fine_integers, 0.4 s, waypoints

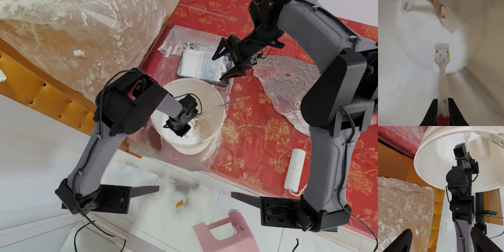R 438 -63 530, -14 68 -72, -92 -36 -16, 75. L 302 88 219, -3 0 -100, -65 -76 2, 14. Camera 67 -1 994, 32 6 -94, 7 -100 -4
43820,-6319,52988,-21098,13438,7060,7498,30154,8784,21887,29398,-10756,-418,1436

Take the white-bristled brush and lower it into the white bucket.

43915,-6220,53169,-21075,13379,6996,7578,29631,9483,21116,29671,-10700,-893,0
